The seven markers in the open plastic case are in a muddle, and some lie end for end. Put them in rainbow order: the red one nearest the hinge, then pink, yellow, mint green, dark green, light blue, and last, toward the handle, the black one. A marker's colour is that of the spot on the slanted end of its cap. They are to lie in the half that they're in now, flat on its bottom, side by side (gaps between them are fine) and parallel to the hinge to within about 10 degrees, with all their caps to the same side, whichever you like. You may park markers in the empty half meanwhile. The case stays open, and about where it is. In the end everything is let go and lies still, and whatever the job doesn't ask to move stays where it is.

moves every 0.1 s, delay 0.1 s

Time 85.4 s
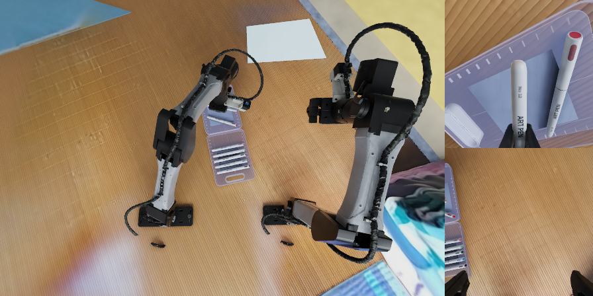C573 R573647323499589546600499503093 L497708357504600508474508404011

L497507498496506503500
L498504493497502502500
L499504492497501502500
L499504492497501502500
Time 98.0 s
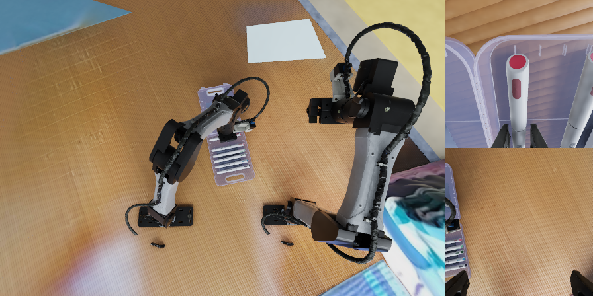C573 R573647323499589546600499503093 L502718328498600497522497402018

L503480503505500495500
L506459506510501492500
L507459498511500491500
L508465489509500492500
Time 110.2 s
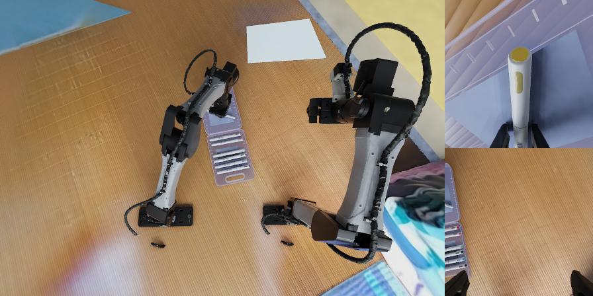C573 R573647323499589546600499503093 L499718355502600500531499595022

L491519494495499505485
L492518494495499504485
L492513494496499504492
L492507495497499503500
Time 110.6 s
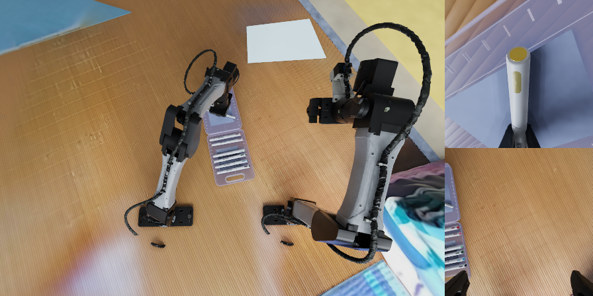C573 R573647323499589546600499503093 L499718356502600501531498595011

L494486499502499501500
L496464502507499499500
L500462493508507499504
L504461483509516499500
L506474468507522500500
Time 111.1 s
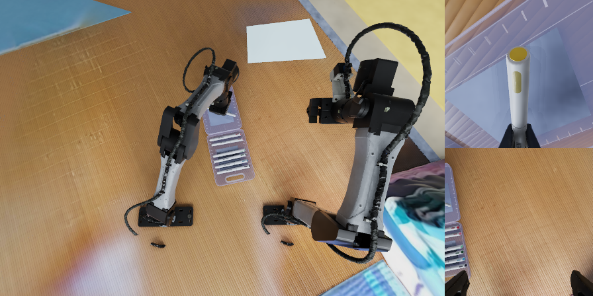C573 R573647323499589546600499503093 L499710355505600506533493594011

L509488460505525501500
L509497465504521502500
L508498467504520501500
L508496468505520501500
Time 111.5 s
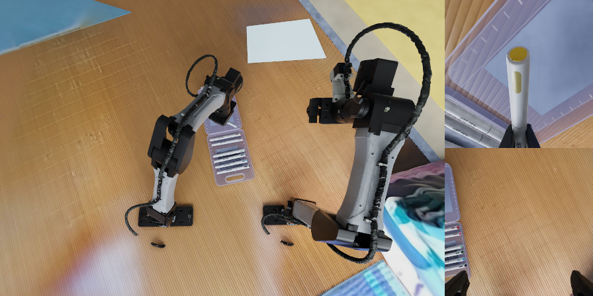C573 R573647323499589546600499503093 L503709342506600506553492585011

L507494466505519500500
L508493466505520500500
L507494469505518500500
L505496474505517500500
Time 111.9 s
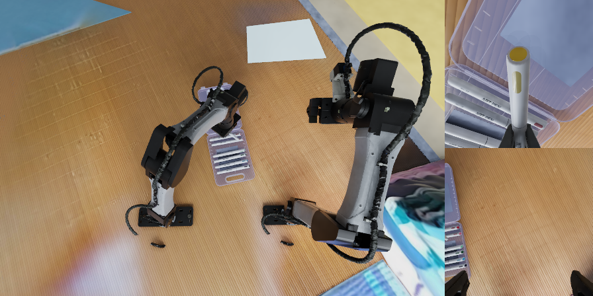C573 R573647323499589546600499503093 L505708330507600507567490573011

L504497478504514501500
L501497487504510501500
L500498490504510501500
L498499490503511501500
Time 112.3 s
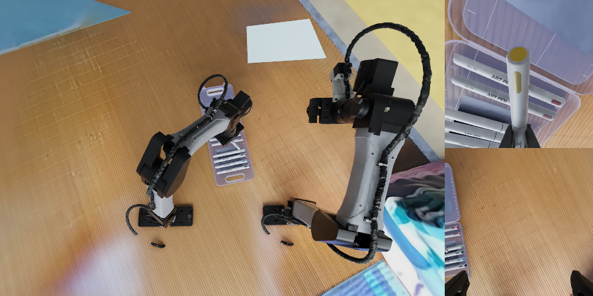C573 R573647323499589546600499503093 L507708324508599507575489565011

L498500489503511502500
L499499489503512502500
L499499489503511502500
L498499491503510502500
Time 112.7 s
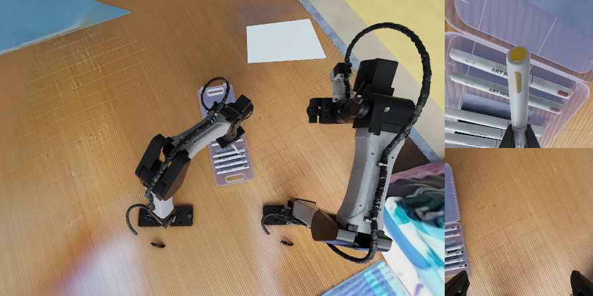C573 R573647323499589546600499503093 L508708320508599506581490557011

L496500495502515502500
L494501498502520503500
L494501499504537505500
L495501499505552506500
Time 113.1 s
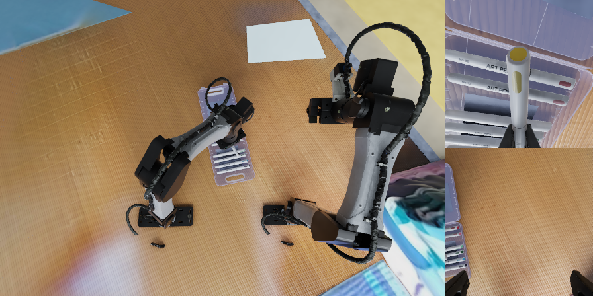C573 R573647323499589546600499503093 L508709319508600506590490543011

L495501499506564506500
L494501499506570507500
L495501498506573507500
L495501498506574507500
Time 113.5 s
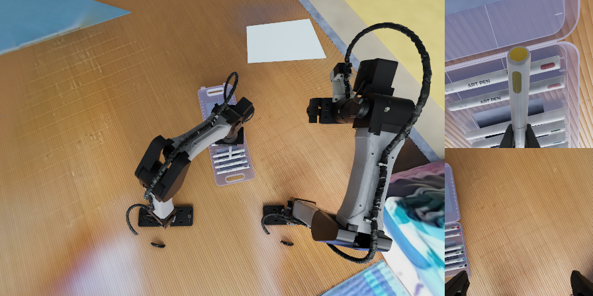C573 R573647323499589546600499503093 L508709318508600505598492483011

L495501498507575507500
L495501498507575507500
L495501498507576507500
L495501499507576507500
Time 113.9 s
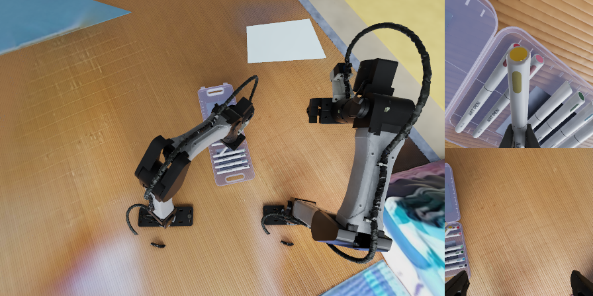C573 R573647323499589546600499503093 L507709318508600504564498423011

L495501499505555506500
L495501499504533504500
L495501499502517503500
L495501499502508503500
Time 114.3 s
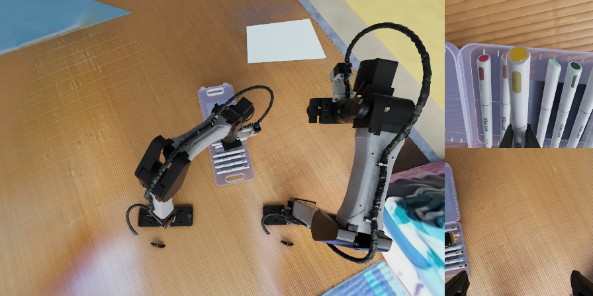C573 R573647323499589546600499503093 L507709318507600504526502404011

L495501498502505502500
L495501498501503502500
L495501499501502502500
L495501499501502502500
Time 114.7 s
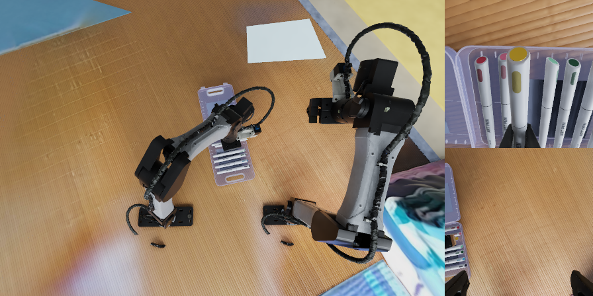C573 R573647323499589546600499503093 L507709318507600504524502403011

L495501498
L495501498
L495501498
L495501498
L495501499
L495501498
L497500499
L498499499
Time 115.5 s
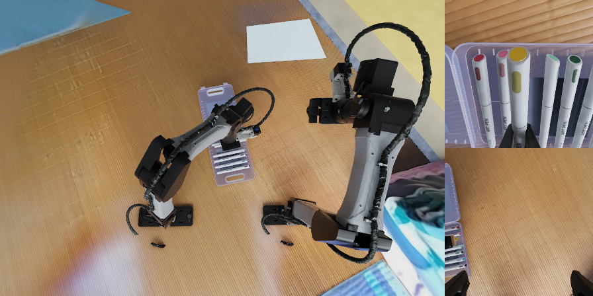C573 R573647323499589546600499503093 L506709318505600504523502403011

L498498500
L498498500
L498498500
L499498499
L499498499
L499498499
L498498500
L498499500
L499498500
hold
L496509497498500503500
L491520495494500506500
L490528494492500507500
L491534492490501508500
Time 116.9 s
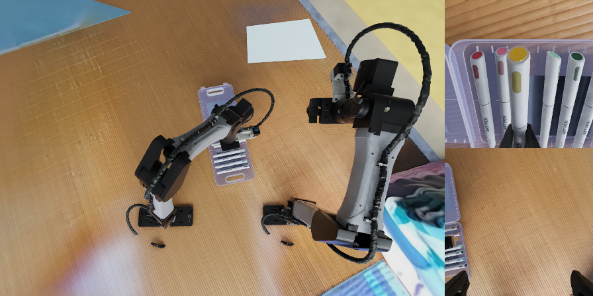C573 R573647323499589546600499503093 L505711318503600502522501402011

L491533493491500508500
L492528493492500507500
L493521494494500505500
L493518495495500504500
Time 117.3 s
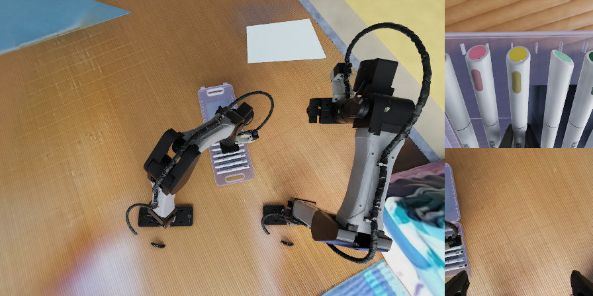C573 R573647323499589546600499503093 L504718316498600496521497402011

L495515496496500504514
L496515496496500503506
L497510498498499502500
L497506501500499502500
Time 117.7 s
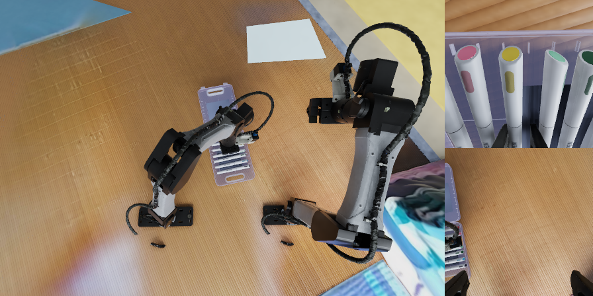C573 R573647323499589546600499503093 L504718316498600495521496402017

L500491504504499498500
L503477507508499494500
L505459509513499490500
L508446511516499487500
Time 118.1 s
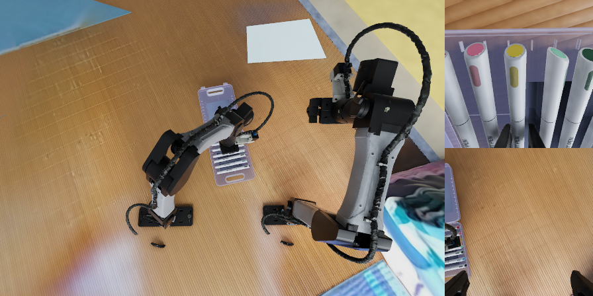C573 R573647323499589546600499503093 L504713316501600500521500402017

L507442510516499487540
L505445508515499487540
L503452505513499489540
L502456503512499490538
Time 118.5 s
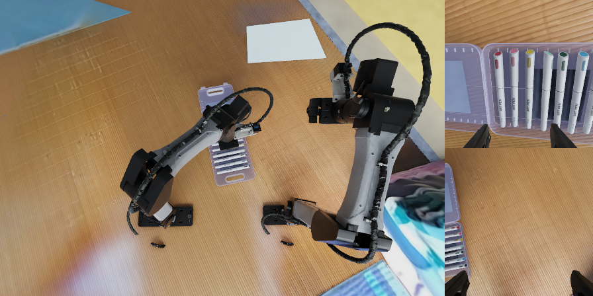C573 R573647323499589546600499503093 L506695318516597517522513403064

L501465502510499492529
L500471502508499493511
L501487502504499496500
L502498503501500499500
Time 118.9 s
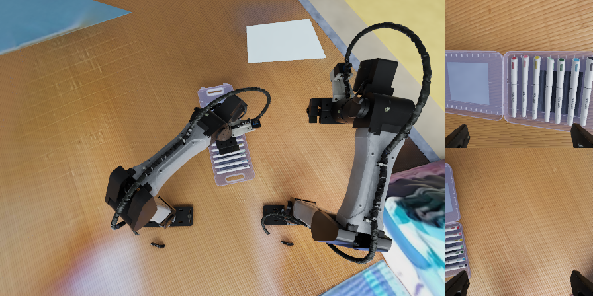C573 R573647323499589546600499503093 L506684318523594526523520405093

L502504503
L502504503
L502504503
L502504503
L502504503
L502504503
L502504503
L502503503
L502501503
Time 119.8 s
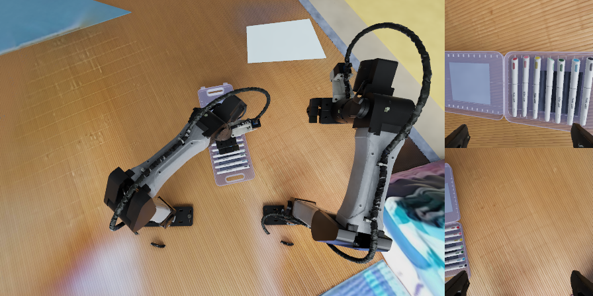C573 R573647323499589546600499503093 L506685318522594525523520405093

L502499503
L502498503
L502498503
L501498503
L502498503
L501498502
L501498502
L501498502
L501498502
L501498502
L501498502
L501498502
L501498502
L501498501
hold
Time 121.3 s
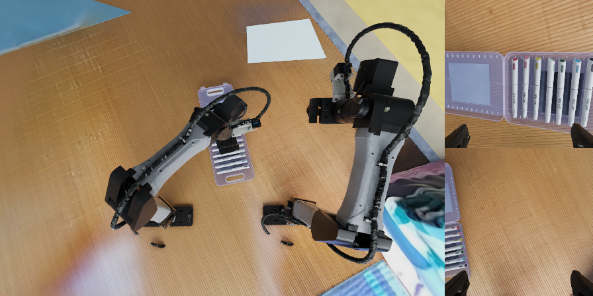C573 R573647323499589546600499503093 L506686319522594525523520405093

hold
hold
hold
hold
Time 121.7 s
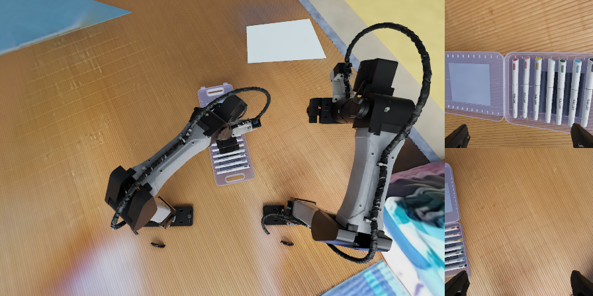C573 R573647323499589546600499503093 L506686319523594525523520405093

done
